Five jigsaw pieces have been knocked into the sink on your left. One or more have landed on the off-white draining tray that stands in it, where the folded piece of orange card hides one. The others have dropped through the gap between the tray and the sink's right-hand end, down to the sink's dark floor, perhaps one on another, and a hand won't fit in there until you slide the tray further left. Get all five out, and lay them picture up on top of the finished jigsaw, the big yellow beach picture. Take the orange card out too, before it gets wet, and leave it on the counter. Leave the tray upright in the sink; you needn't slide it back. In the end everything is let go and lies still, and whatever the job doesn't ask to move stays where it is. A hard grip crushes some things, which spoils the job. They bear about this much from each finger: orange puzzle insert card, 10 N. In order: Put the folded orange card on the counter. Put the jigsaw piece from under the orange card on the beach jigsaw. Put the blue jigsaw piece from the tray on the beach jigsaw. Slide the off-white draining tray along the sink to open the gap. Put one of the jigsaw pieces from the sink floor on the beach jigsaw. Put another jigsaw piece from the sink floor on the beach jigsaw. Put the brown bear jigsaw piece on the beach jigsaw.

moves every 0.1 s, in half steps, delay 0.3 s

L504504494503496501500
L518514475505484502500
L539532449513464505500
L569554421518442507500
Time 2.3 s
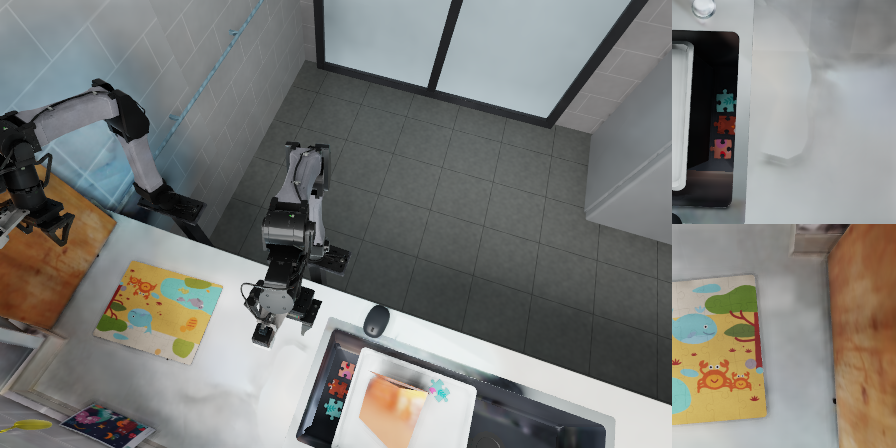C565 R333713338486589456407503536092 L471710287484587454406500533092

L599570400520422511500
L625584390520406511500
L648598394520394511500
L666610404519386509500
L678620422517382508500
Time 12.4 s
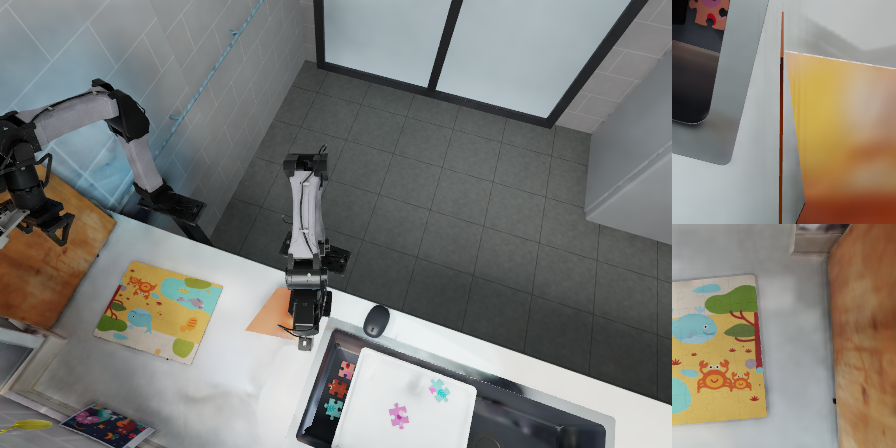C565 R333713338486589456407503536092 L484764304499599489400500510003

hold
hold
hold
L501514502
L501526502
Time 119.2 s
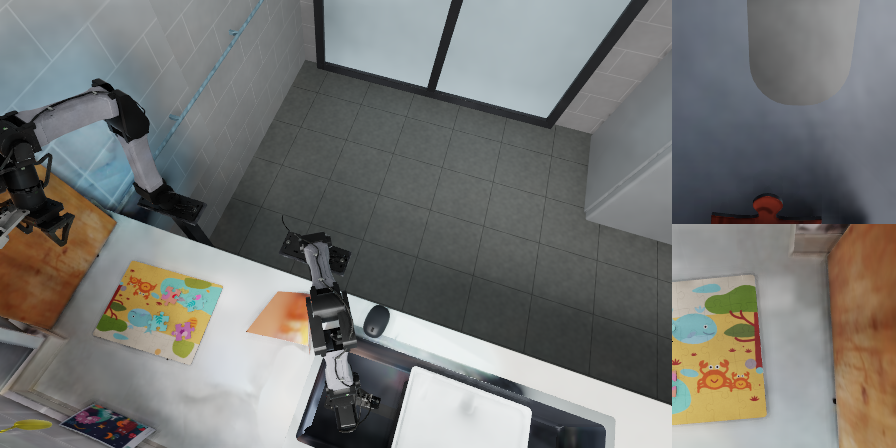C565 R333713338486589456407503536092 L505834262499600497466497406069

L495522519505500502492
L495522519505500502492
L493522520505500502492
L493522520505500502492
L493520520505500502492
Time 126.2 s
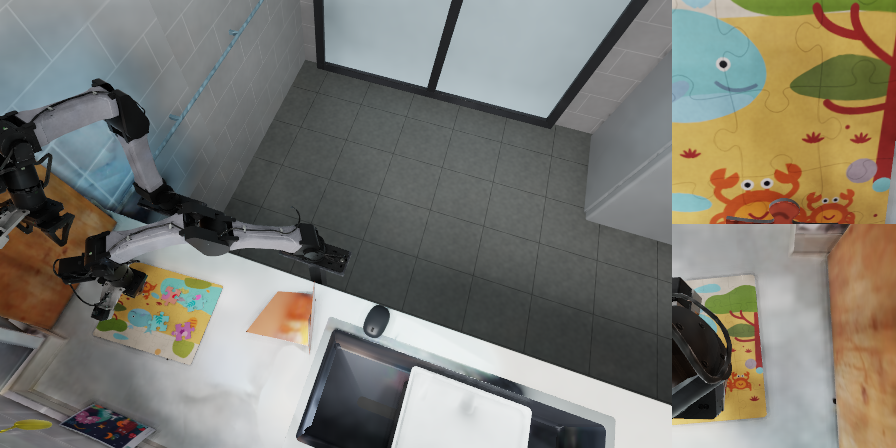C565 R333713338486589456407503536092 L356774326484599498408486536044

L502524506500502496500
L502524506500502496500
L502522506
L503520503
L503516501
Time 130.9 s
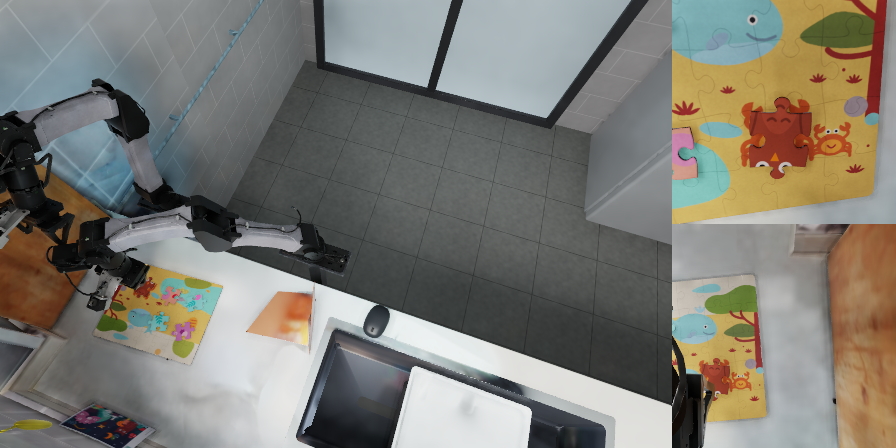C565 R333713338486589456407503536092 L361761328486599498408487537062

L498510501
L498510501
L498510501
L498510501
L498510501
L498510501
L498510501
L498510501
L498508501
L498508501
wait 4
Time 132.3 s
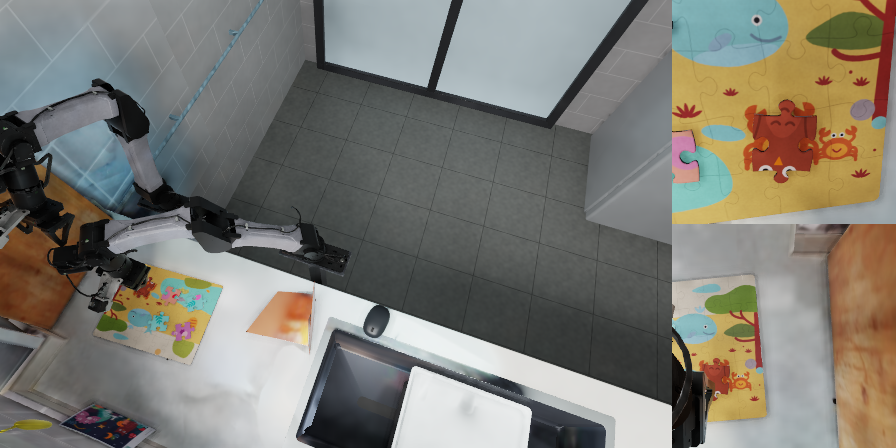C565 R333713338486589456407503536092 L361763328487599499408488537062

done
